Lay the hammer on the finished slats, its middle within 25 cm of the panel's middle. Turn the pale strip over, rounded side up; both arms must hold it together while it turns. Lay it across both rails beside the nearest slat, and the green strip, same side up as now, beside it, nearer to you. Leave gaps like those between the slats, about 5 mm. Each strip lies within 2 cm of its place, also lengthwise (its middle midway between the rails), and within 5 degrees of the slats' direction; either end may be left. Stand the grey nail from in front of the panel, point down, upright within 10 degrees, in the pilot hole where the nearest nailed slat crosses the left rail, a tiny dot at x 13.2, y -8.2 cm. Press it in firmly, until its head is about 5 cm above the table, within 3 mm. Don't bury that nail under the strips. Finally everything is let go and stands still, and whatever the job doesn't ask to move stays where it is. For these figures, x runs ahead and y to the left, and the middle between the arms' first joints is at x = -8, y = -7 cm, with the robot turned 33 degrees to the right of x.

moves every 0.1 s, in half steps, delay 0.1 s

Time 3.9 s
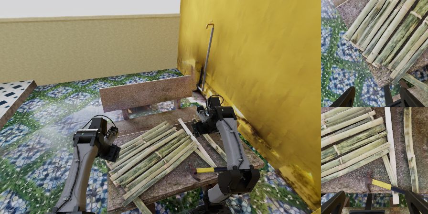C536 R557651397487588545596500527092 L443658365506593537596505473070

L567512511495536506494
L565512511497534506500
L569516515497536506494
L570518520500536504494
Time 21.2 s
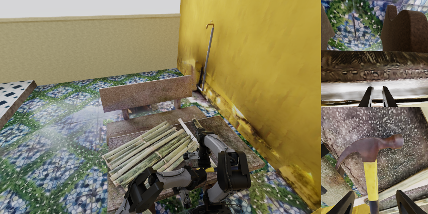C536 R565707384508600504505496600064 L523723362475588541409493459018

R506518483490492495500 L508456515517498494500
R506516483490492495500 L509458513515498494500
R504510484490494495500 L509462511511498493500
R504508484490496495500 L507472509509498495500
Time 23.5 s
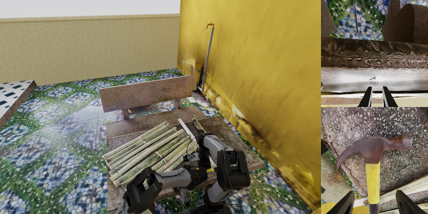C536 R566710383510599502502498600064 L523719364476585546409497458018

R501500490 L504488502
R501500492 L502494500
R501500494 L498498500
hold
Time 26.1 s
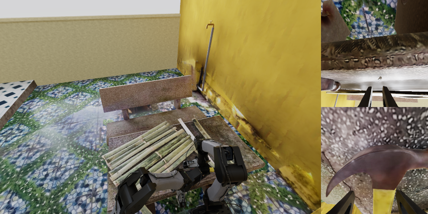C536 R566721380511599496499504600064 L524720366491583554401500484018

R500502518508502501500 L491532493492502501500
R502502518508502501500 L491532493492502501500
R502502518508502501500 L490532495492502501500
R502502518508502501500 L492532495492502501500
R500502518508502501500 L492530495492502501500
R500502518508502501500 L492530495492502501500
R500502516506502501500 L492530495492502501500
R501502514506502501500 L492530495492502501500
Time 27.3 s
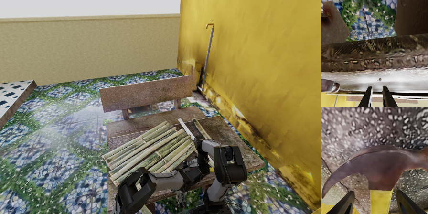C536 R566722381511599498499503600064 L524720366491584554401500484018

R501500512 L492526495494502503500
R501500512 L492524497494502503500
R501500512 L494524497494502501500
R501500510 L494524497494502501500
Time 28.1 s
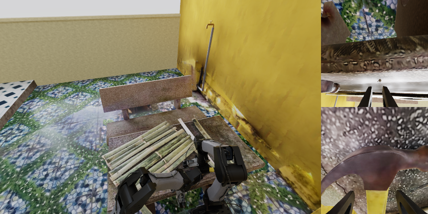C536 R566722382511599499499501600064 L524721366491584553401500484018

L492524497494502503500
L494524497494502503500
L494524497496502502500
L494524497496502502500
L494524497494502501500
L494524497494502503500
L494524497494502503500
L494522497494502501500
L496522498496502502500
L496522498496502502500
L494522497496502502500
L494522497494502501500
L494524497494502503500
L494524497494502503500
L494522497496502502500
L496522498
L496522498496502502500
L494524497494502503500
L494524497494502503500
L494522497494502503500
L496522498
L496522498
L496522498
L496522498
L494526497
L494530497
L492532497
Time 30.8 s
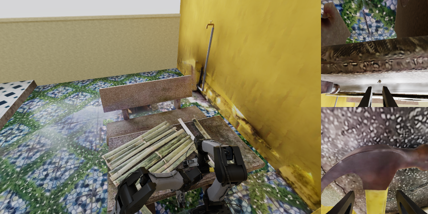C536 R566722382511599500500500600064 L524721366491585553401500484018

L490536495
L490534495
L492530497
L492528497
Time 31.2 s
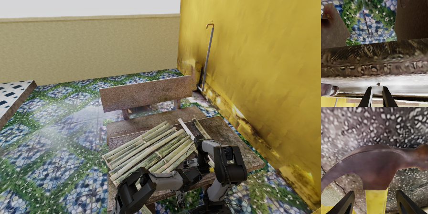C536 R566722382511599500500500600064 L524722366492585553401500484018

L492528497
L492528495
L492528495
L492528495
L492528495
L490528495
L492528495
L492526495
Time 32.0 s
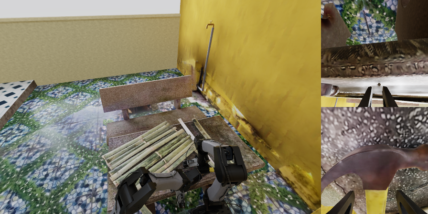C536 R566722382511599500500500600064 L524722366492585553401501484018

L492526497
L492524497
L492524495
L492526495
L492524495
L492524495
L492524495
L492524495
L492524495
L492522495
L494518497
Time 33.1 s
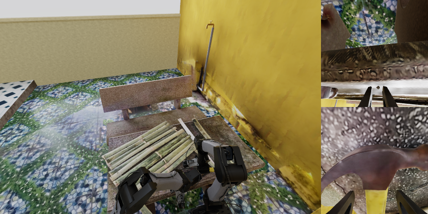C536 R566722382511599500500500600064 L524723366492585552401500484018

L494518497
L494518495
L494518495
L494518495
L494518495
L494518495
L494518497
L494516497
L494516495
L495516493
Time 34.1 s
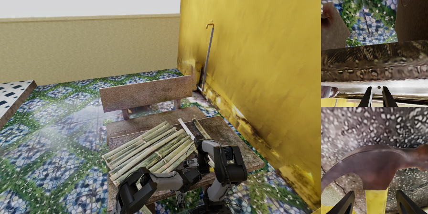C536 R566722382511599500500500600064 L524723366492584553401500484018

L495516493
R500500500500500500460 L495516493496500502482
R500500500500500500460 L495516493496500502482
R500500500500500500460 L497516492494502501495
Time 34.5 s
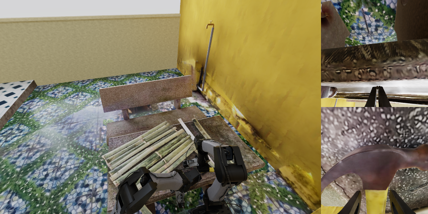C536 R566722382511599500500500600035 L523723367491584554401500484004

R500500500500500500474 L499516490494502501500
R500500500500500500475 L497516490494502501500
R500500500500500500475 L497516490494502501500
L497516490494502501499
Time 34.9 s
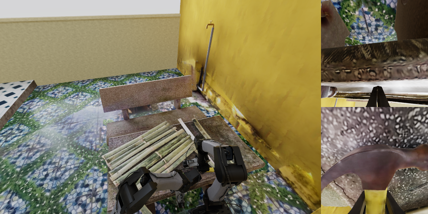C536 R566722382511599500500500600026 L523723367491583555401500484003

L497516488494502501499
R500490500 L497504488492502501499
R500480500 L497494488492502501499
R500458500 L497470488492502501499
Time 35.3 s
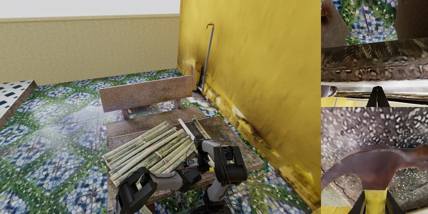C536 R566722382511599500500500600026 L523723367491583555401500484003

R500434500 L497444488492502501499
R490414503500498500490 L487426489488496499499
R481402512502496500490 L477406492486492495499
R455414521504488502490 L464402496485484486499
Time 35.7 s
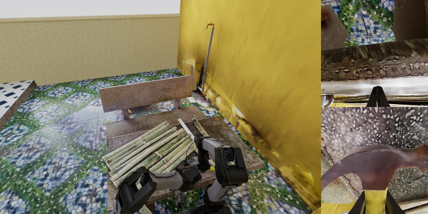C536 R566716382511599498500502600026 L522723366489586550401497484003

R433428523502484502490 L458396498486476480499
R430444519500484502490 L464398498488476477499
R427456520496484502490 L466406494489474475499
R425464524496486504490 L467414490489474475499
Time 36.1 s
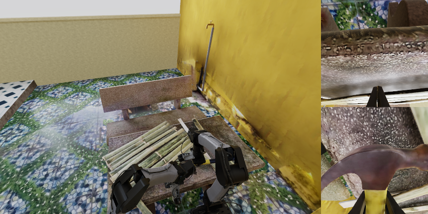C536 R557707386511599502491499600026 L514718366488591540403498475003

R417466527496484504490 L465416490489472475499
R410466531499482506490 L461418488487472474499
R406466532499482506490 L459424484487472474499
R406470530497482506490 L458428479487472474499
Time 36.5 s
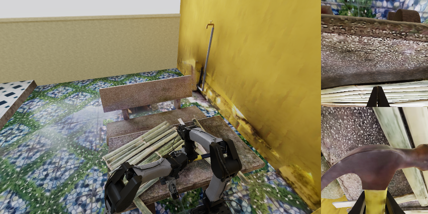C536 R545705391511599502480500598026 L508713366491594531408504462003

R405472528497482508490 L457432473487472474499
R405476526497480508490 L455438471484472476499
R407478524497480508490 L457440471484472476499
R405480524497480508490 L459440470485470474499
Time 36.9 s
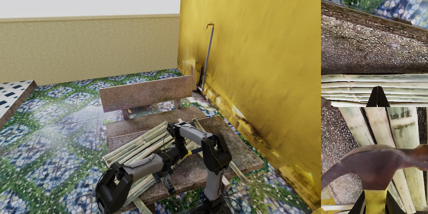C536 R531704396509600503469500595026 L501709365496597523414508449003

R405482526497480508490 L459442466485470474499
R413484521495480508490 L463442466487472474499
R411486521495480506490 L462442464485470472499
R411488521495478506490 L460444464485466470499
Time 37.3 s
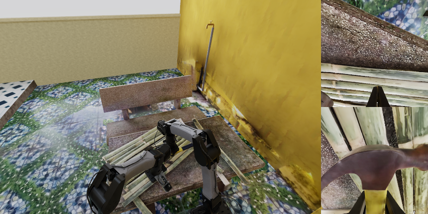C536 R518705401508600503460500592026 L494707363502599514424511436003

R430486513495480506490 L469446467489472475499
R433490509497480508490 L470446465487470472499
R435490507495480506490 L470448461485468468499
R430490513497480506490 L460450456484462464499
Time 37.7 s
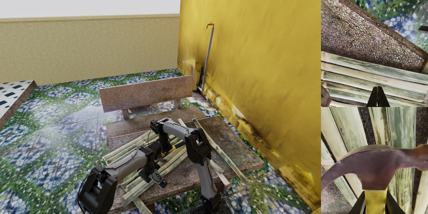C536 R508706405507600503454501589026 L488705361511599508436513425003

R426492512497480508490 L460448456484460464499
R443490504497482508490 L469448454484460462499
R456486499495486506490 L475450455484462460499
R472482495495490506490 L475454455486462458499
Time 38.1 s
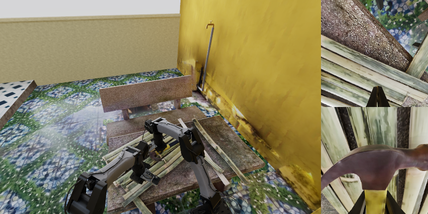C536 R500708408506600503448500585026 L480703357523597503455513412003

R479480494495492506490 L479456455486460458499
R481480490497492506490 L482456458489462457499
R481478492497492506490 L486458464490462457499
R481480492497494506490 L487460468493462455499
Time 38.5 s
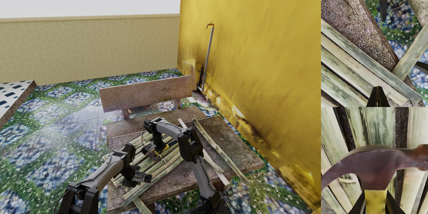C536 R499708408506600503447501585026 L472703351538592500477510403003

R481480492497494506490 L491460471497462455499
R481478492497494506490 L493462475499462456499
R481478492497494506490 L494462481501462456499
R481480492497494506490 L494464485503464454499
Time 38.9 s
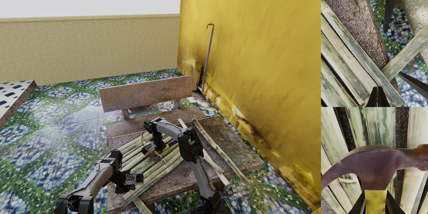C536 R499708408506600502446501584026 L467703346553585503500504400003

R481480494497494506490 L493466487505464454499
R481480494497494506490 L505464494508476465499
R481478494497494506490 L506464497511480469499
R481480494497494506490 L506466501511480471499
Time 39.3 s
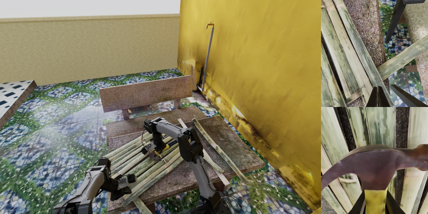C536 R499708408506600502446501584026 L463705342564576511519498402003

R481480492497494506490 L500470498511480473499
R481480492497494506490 L506472503510486477499
R481482492497494506490 L510474505512492483499
R481482492497494506490 L509478507514494485499
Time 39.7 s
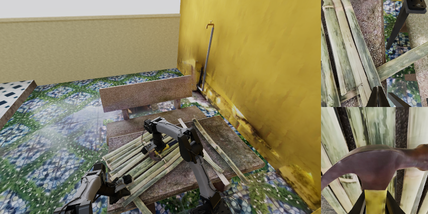C536 R499708408506600502446501584026 L462706341570570517528495404003

R481482492497494506490 L507478507513494489499
R481482492497494506490 L507478509513496491499
R481480492497494506490 L509478511513498491499
R483482494497494506490 L509474509511498491499
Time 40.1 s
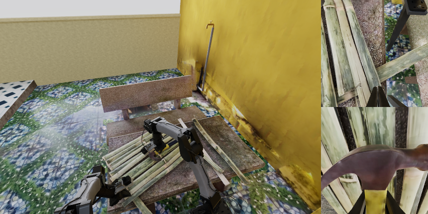C536 R498708408505600502446501584026 L462707341571568518529495405003

R488488495 L509474509511498493499
R494494495 L507472507509498493499
R496496496 L507472507509498493499
R494496497 L510472505509498493499
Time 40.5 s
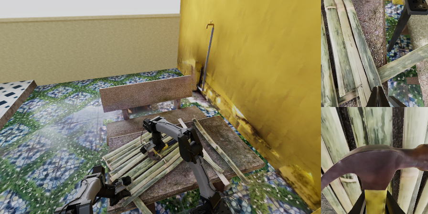C536 R497706408504600502445500583026 L462708341571567519529496404003

R494496497 L510472505509498493499
R494496497 L510472505509498493499
R494496497 L509470507509498493499
R494496497 L509470507509498493499
R494496497 L508474505507500495499
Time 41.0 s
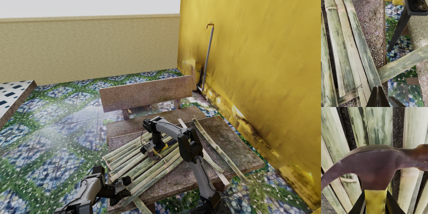C536 R497706408504600502445501583026 L462707341572567520530496405003

R494496497 L506476505507500495499
R496496500 L506476505507500495499
L506476505507500495499
L506476505506500497499
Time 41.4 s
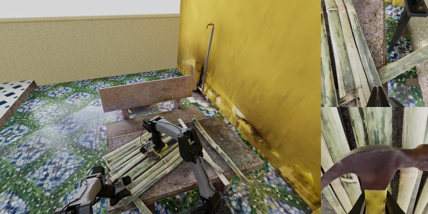C536 R497706408503600501444501583026 L463707341572566520530496405003

L506478505506500497499
L506478505506500497499
L506478505506500497499
L506478505506500497499
L506478505506500497499
L506478505506500497499
R500508500 L506478505506500497499
R500518500 L504478504506500497499
R500536500 L504482504
R500554500 L502488502
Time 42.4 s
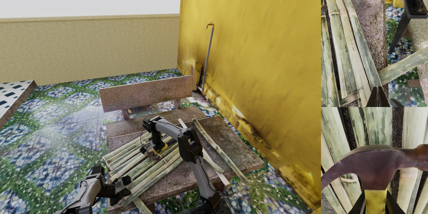C536 R497706407503600501444501583026 L463705342573565522530499405003

R500562500 L502490502
R498558504 L502490502
R493544507 L500492502
R493532509506500503490 L500492502
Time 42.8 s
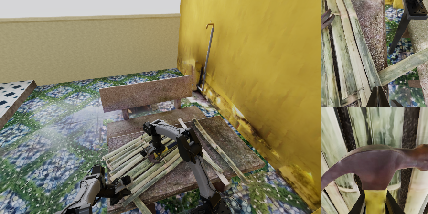C536 R497713406505600499444503583026 L463705342573565522530499405003

R495522508506500503530 L500490502
R498518504504500502530 L500492502
R500518502502500500524 L500492502
R500518500 L500492502
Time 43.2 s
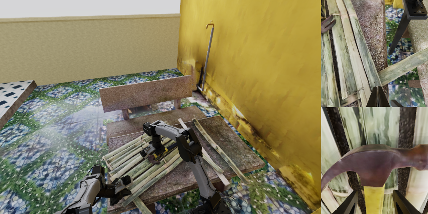C536 R496714407503600501444501583054 L463705342573565522530499405003

R502518498 L500492502
R502518498 L500492502
R502518498 L500492502
R502518498 L500492502
R502504498 L500492502
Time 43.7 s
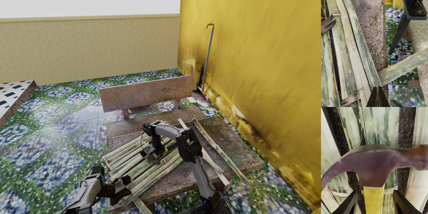C536 R496714408503600501444501583055 L463705342573564522530499405003

R502490498 L500496500
R502458498
R504428498
R505432494
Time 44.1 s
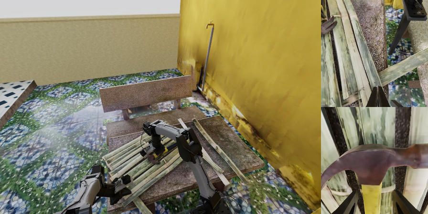C536 R495712409502600502444499583055 L463704342573564522530499405003

R517438496498506498500
R526444499494512497500
R532454523498526502500
R536468542501538508500
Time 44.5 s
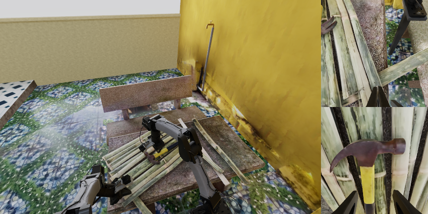C536 R494702410500600505445496583055 L463704342573564522530499405003

R548494557499550508500
R550502564501554510500
R541504571504556515500
R532508576506554517500
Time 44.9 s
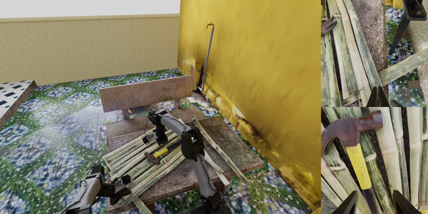C536 R501699418496600507463493593055 L463704342573564522530499405003

R529510584508554519500
R529512588508556521500
R531518592508556521500
R533524592508556521500
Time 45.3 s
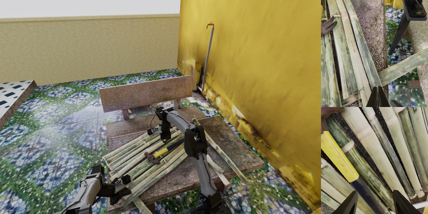C536 R508698429490599512489487598055 L463704342573564522530499405003

R535524592508554521500
R534522594510554523500
R536520596510554523500
R538522597509556525500
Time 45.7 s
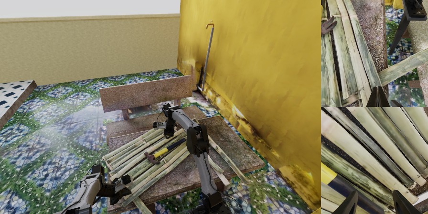C536 R514700440486597518515484598055 L463704342573564522530499405003

R542522599511556525500
R544524597511554525500
R548522600511554525500
R548522602513554526500
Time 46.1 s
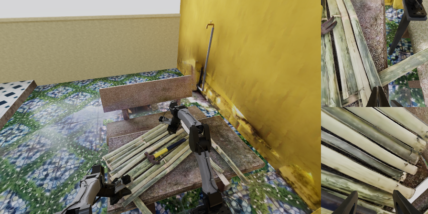C536 R522701451482595525540484590055 L463704342573564522530499405003

R550522600513554528500
R552522598513554528500
R536518578512540521500
R538516578512540521500
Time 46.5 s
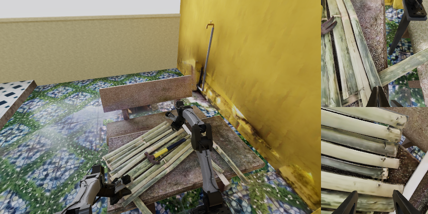C536 R531704462480592534562485577055 L463704342573564522530499405003

R544516581514542524500
R551518588513544526500
R563524589513546526500
R561524585514544524500 L502502502
